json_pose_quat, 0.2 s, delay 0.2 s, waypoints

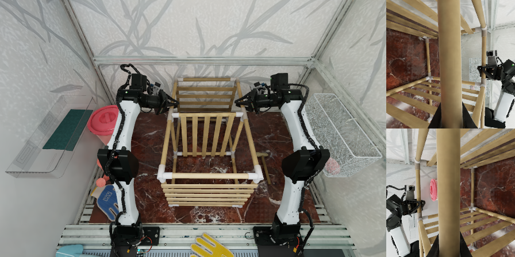R 487 -150 331, 35 82 -44, -3 -46 -89, 16. L 481 138 329, 32 -84 -43, 1 -45 89, 16. Camera -120 64 893, 63 -1 -78, 0 -100 1
{"right": {"position": [0.487, -0.150, 0.331], "rotation": [0.508, -0.842, 0.106, -0.146], "gripper": 0.016}, "left": {"position": [0.481, 0.138, 0.329], "rotation": [0.515, 0.842, 0.089, 0.134], "gripper": 0.016}}

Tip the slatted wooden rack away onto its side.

{"right": {"position": [0.486, -0.150, 0.337], "rotation": [0.528, -0.832, 0.101, -0.140], "gripper": 0.000}, "left": {"position": [0.485, 0.144, 0.335], "rotation": [0.525, 0.835, 0.093, 0.140], "gripper": 0.000}}
